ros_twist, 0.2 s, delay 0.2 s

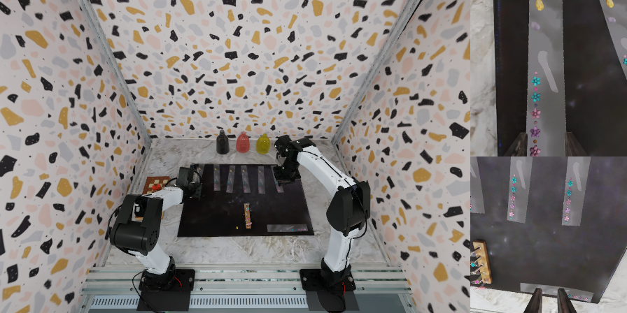R 346 -157 142, 2 7 -100, 12 -99 -7, 15. L 385 247 38, 58 -7 -81, -11 -99 0, 31. Camera -122 60 878, 65 -1 -76, 0 -100 1

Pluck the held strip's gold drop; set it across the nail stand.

right_twist: {linear: {x: 0.018, y: 0.062, z: -0.006}, angular: {x: 0.00, y: 0.00, z: -0.55}}
right_gripper: {position: 0.015}
left_twist: {linear: {x: -0.116, y: -0.238, z: 0.007}, angular: {x: 0.03, y: 0.13, z: -0.46}}
left_gripper: {position: 0.020}
